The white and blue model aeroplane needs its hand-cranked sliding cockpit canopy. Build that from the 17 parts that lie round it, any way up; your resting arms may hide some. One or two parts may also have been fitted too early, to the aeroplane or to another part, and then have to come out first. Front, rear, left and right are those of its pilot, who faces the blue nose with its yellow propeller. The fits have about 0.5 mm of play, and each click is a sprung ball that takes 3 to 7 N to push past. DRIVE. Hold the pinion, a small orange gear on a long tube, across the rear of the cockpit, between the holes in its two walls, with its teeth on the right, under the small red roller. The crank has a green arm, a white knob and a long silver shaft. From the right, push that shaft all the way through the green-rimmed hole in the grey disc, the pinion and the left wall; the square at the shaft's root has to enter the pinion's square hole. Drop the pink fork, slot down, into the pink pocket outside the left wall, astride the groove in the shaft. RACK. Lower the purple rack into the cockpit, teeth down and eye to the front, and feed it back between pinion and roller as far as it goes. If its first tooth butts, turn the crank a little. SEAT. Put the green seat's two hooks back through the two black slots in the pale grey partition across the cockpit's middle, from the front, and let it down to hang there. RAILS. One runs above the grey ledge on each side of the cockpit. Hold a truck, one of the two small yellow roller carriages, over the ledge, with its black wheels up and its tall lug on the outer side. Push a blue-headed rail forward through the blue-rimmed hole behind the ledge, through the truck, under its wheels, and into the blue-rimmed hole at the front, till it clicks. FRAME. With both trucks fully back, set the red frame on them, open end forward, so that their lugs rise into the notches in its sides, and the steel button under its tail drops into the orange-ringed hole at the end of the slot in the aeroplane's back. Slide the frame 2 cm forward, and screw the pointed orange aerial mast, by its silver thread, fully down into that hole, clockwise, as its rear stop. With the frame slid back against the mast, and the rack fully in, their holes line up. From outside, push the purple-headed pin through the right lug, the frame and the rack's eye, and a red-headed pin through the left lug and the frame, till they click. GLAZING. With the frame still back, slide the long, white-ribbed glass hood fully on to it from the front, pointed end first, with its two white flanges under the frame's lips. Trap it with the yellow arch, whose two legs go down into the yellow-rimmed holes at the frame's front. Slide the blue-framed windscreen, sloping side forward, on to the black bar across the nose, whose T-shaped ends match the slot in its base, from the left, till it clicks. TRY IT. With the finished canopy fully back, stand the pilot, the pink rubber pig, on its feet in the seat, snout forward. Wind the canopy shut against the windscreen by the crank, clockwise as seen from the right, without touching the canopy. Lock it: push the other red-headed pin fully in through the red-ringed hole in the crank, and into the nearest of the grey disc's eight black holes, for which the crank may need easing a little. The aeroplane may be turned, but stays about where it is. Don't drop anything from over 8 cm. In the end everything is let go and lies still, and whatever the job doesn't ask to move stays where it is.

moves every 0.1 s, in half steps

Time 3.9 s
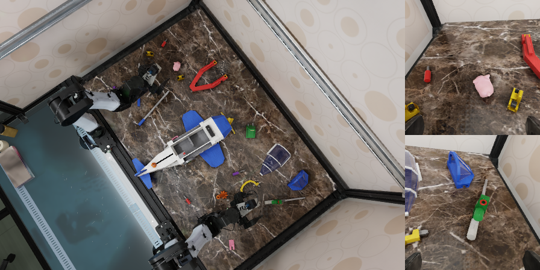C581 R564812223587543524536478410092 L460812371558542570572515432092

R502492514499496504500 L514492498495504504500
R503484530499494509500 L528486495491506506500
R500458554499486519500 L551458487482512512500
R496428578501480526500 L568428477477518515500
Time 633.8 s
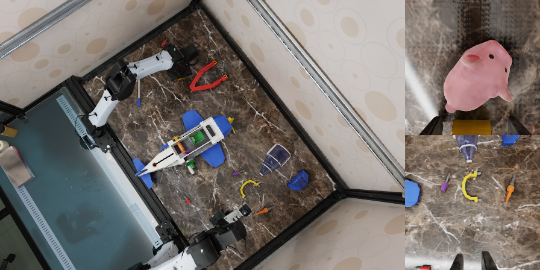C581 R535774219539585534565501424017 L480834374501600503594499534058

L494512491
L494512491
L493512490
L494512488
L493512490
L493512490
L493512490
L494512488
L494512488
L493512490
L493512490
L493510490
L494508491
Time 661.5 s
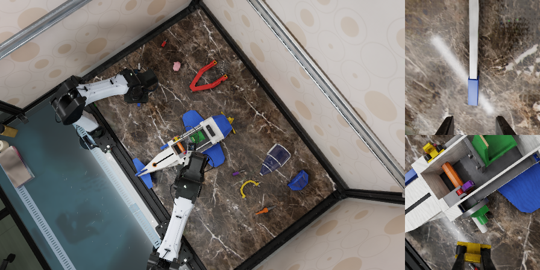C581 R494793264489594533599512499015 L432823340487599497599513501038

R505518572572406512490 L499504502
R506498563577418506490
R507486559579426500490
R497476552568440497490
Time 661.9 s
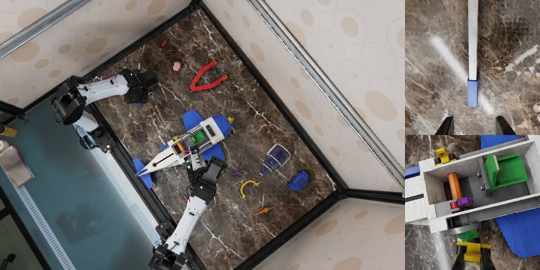C581 R499799268473583549593510534015 L432823341488599498599512501038

R493474544558452498490
R486470537543464501490
R483472530531476505490
R480474525523482506490
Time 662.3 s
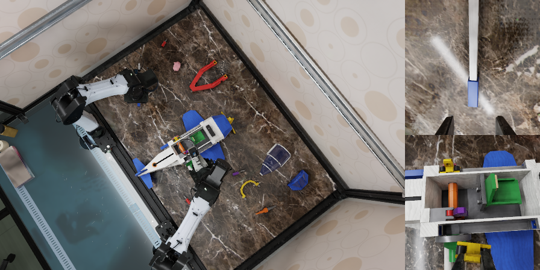C581 R500798271469576557588501547015 L432823341488599498599512501038

R480476520519486508490
R480478518516490509490
R481478516515490510490
R481480516513492512490
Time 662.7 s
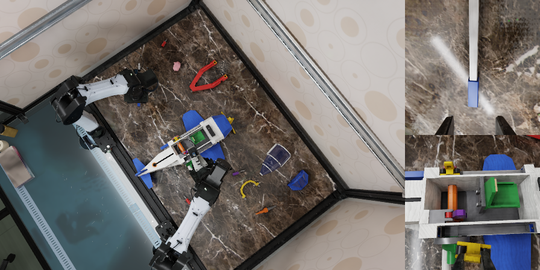C581 R500798272469576558587499549015 L432823341488599498599512501038

R481480516512492511490
R482480514512492511490
R482480514512492511490
R482480514512492511490
R482480514512492511490
R482480514512492511490
R483480513513492509490
R486482512510494507490
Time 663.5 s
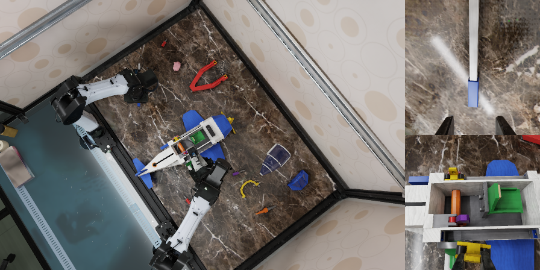C581 R499797273465573559586501550015 L432823341488599498599512501038

R491484509509496504490
R493488507505496503490
R494490505505498503490
R495490507
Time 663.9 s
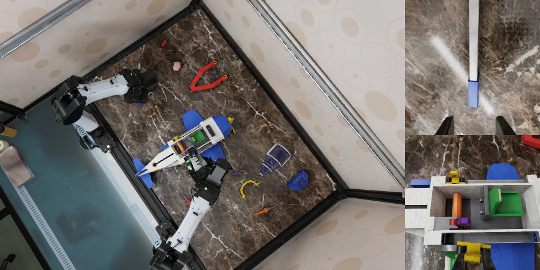C581 R498797273464572559586500551015 L432823341488599498599512501038

R494490505
R494490505
R497490505
R497490505
R495490504
R495490504
R497490505 L498510499
R495490504 L495520497
R495490504 L493530495
R497492505 L497534498
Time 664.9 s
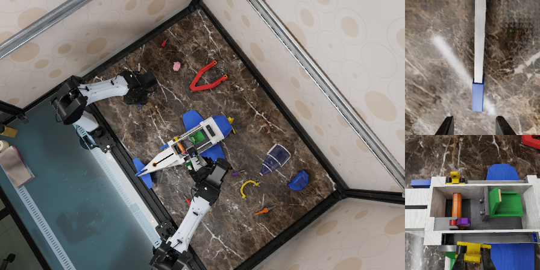C581 R498797273464572559586500551015 L430827339486599497599514501038

R497490505 L502532501
R497490505 L505522503
R495490504 L507518505503500495500
R497490505 L507516505503500495500
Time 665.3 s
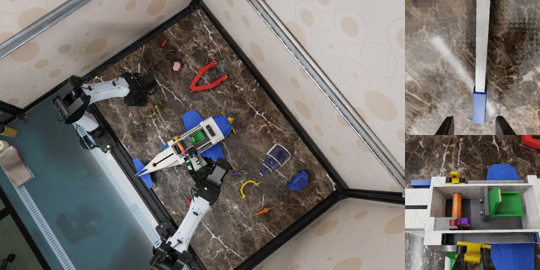C581 R498797273464572559586500551015 L430830339487599497599513501038

R497490505 L505518503
R497490505 L505516503
R497490505 L505516503
R497490505 L504514505
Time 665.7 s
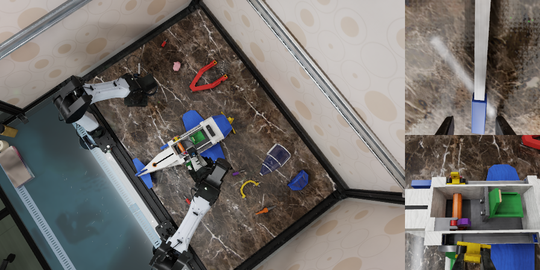C581 R498796273464572560586501551015 L430833339487599497599513501038

R497492505 L502510504
R498492503 L503506502
R499494504 L503502502
R499494504 L503502502
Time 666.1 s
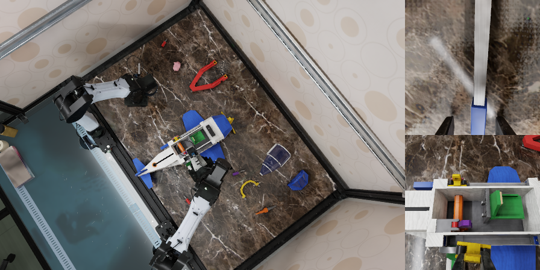C581 R498796273463571560586501552015 L430834339488599498599512502038

R500494503
R500494503
R500496503
R500496503
R500496503
R500494503
R500496503
R500496503
R500496503
R500496503
R500496503
R500496503
R499496502
R499496502
R499496502
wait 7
L500500500500500500463
L500500500500500500463
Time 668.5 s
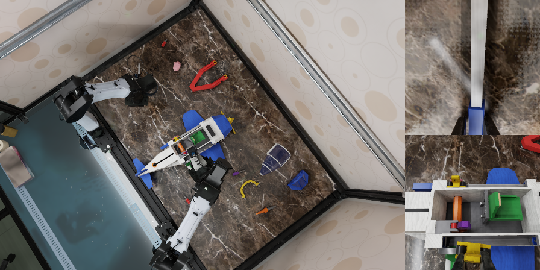C581 R498796274463571560586501551015 L430834340488599498599512501014

L500500500500500500485
L500500500500500500489
L500500500500500500489
L500500500500500500489
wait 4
R503504502501496498490 L501488498
R508508506500492500490 L501478498
R515516510502486501490 L502452497
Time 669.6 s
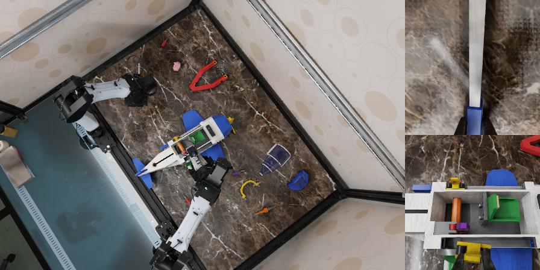C581 R499795275463570561585499553015 L430834339487599498599513501012

R521530512500480503490 L503424495
R517546507498482503490 L505378496503500492490
R510550503498482503490 L502344497505500489490
R500544497499486502490 L494326491507500490490
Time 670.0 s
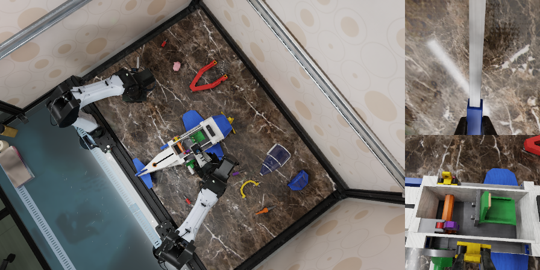C581 R502800277458570558581500558015 L432817341493600502600507502012

R498538499499490502490 L486322482505500493490
R500528497 L498338459501508496490
R498530496 L512350439500516497490
R497528493 L542392404497528498490
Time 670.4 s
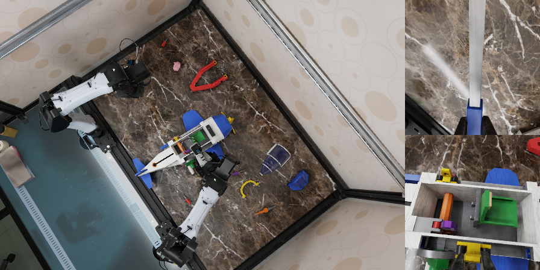C581 R502801278457569558580499560015 L437791338501600506600500495012

R497526493 L562424382495536497490
R494526491 L560458361494538498490
R495528489495498504490 L556472353492536497490
R495526489495498504490 L540476344491534496490
